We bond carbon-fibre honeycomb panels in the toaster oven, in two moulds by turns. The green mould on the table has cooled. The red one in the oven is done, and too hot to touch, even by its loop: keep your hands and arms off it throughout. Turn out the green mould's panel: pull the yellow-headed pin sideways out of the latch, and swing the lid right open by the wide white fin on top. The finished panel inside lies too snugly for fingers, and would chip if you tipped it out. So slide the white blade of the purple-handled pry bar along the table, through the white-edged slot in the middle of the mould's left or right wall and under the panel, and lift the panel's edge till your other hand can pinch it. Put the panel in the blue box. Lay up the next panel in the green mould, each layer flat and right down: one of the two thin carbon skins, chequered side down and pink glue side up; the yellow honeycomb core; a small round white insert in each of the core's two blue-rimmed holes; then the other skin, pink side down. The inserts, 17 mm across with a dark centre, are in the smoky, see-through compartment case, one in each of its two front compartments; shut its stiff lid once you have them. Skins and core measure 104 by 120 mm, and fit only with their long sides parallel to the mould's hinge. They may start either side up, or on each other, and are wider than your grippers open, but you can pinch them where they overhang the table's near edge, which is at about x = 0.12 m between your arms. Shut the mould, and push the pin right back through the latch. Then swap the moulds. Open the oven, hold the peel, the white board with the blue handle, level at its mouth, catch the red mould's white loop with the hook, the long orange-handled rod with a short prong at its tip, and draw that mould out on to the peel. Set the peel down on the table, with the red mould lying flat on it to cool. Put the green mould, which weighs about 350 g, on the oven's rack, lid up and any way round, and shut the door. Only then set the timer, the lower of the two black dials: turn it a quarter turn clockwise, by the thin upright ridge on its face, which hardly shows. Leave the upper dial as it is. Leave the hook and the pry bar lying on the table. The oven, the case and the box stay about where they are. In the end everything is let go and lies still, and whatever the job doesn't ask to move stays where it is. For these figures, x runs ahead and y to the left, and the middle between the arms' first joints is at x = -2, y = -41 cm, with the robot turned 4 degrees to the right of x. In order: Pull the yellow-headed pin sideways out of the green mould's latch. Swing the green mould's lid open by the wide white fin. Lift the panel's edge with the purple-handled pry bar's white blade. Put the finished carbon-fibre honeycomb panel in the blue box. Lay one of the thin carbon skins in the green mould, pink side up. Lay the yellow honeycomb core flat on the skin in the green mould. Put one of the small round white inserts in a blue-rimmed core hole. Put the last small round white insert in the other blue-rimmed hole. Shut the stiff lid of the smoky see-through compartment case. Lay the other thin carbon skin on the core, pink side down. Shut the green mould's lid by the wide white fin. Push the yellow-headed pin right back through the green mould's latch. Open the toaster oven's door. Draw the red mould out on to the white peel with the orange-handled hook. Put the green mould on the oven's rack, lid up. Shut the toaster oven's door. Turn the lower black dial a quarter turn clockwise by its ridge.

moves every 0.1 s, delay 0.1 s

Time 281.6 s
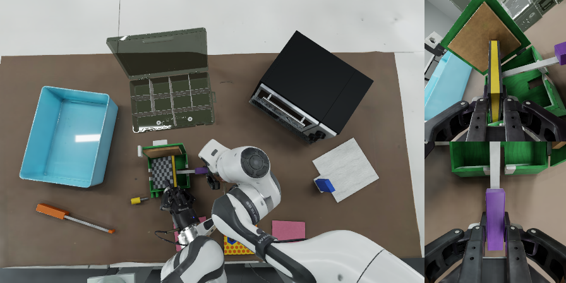C582 R500712255468595497493501600023e593596181 L469701246456537582570571506019e426587155

L500500499500500500481
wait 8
L500496499
L500492499
R501499500 L500481499
R502499500 L500470500
R508498503500499498490 L498458498
R514496505500498496490 L494449496501499501490
R518495507500497495490 L484447487
R520494508500497495490 L475449478501498502490
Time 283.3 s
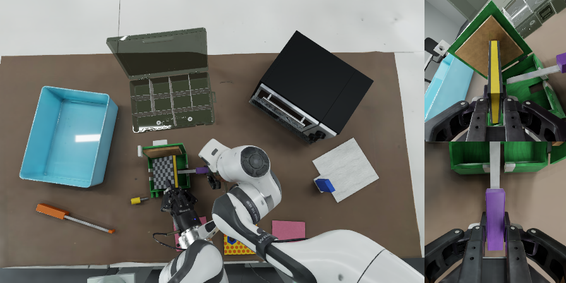C582 R502712256470595496491501600023e593596181 L471692246457538582572570505019e424586145

R520494508501497495490 L468455470501499503490
R516495505501497496490 L462454469501500503490
R511496502500498497490 L459453472501501504490
R508497500 L456451475500501504490
R506498499 L463460481
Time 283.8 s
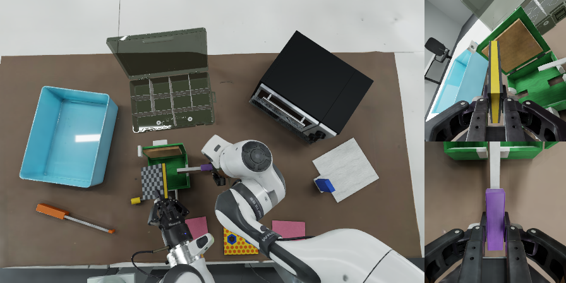C582 R505711258474596496490501599023e594596181 L463681238456538582570571505019e419585124

R506498500 L465462493498502504490
R506499500 L466464504495504506490
R505499500 L464464513491505508490
R504499500 L470471511492504507490
R501494493 L471473515492505507490
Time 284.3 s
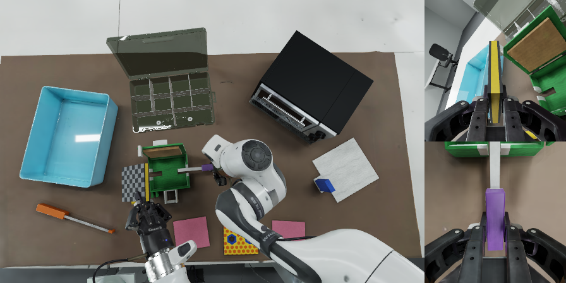C582 R506711258475597496490502599023e594596180 L452669239457538582565576499019e411588107

R499490487 L472475517491506508490
R497486481500499499490 L469474522490507510490
R496488480 L473476520492506509490
R490487470499500498490 L472475525493507509490
R485487462498501497490 L472475529493508510490
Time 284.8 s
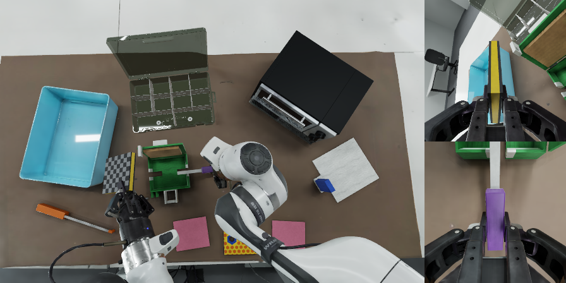C582 R506707256476597496488501599023e594594177 L443663246458545579558580485019e407588106

R480485455498501497490 L469475534492509512490
R483488461498501497490 L473478529493507510490
R481492461499501497490 L473483531493507510490
R479496461499502497490 L474487533492508511490
R475500459500502497490 L472491539490509512490
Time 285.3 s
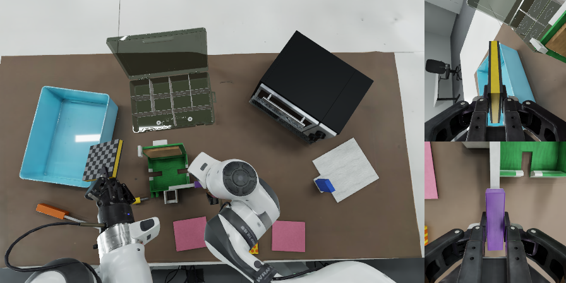C582 R499701242481598493487504599023e592591171 L433657256460549578547584471019e405588108

R478502466500502497490 L476493535491507510490
R476504466500502497490 L474496537491507510490
R475505466500502497490 L474498539491508511490
R471506464500502497490 L471500541490509512490
R474506469 L475499536492507510490
